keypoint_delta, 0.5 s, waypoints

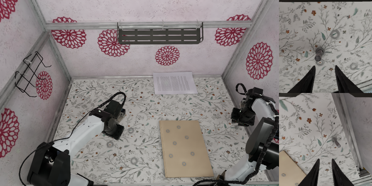R 518 793 444, 8 99 15, 90 -1 -44, 30. L -129 789 382, 9 97 21, 90 1 -43, 49. Camera 882, -1 77 64, 100 1 0

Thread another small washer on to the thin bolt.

R334515514461497491480500542 L586545411503498461551500505
